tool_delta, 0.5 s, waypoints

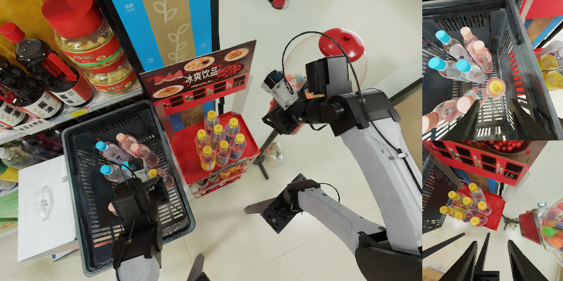R 172 495 273, -37 84 40, 74 1 67, 50. L -187 602 103, -20 73 66, 96 0 29, 51. Camera 830, 0 93 36, 100 0 0

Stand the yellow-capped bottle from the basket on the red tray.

R504503483499504500501 L499500500500500500499
